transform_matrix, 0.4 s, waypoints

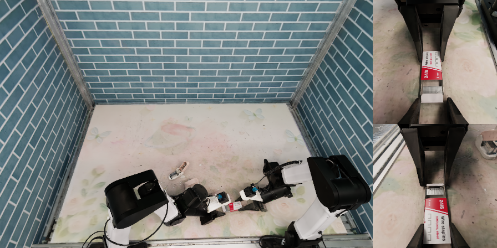R 159 -152 13, -15 84 -53, 99 17 -1, 31. L 143 -73 13, 12 -83 -55, -99 -15 1, 35. Camera -142 87 880, 64 -3 -77, -3 -100 2
right matrix: -0.084 0.985 -0.151 0.159 0.522 0.172 0.835 -0.152 0.849 -0.008 -0.529 0.013; gripper: 0.031
left matrix: 0.089 -0.989 0.117 0.143 -0.539 -0.147 -0.829 -0.073 0.837 0.011 -0.547 0.013; gripper: 0.035

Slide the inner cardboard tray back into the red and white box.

right matrix: -0.085 0.985 -0.148 0.159 0.528 0.171 0.832 -0.152 0.845 -0.007 -0.535 0.013; gripper: 0.029
left matrix: 0.098 -0.987 0.131 0.142 -0.532 -0.163 -0.831 -0.054 0.841 0.012 -0.541 0.016; gripper: 0.036
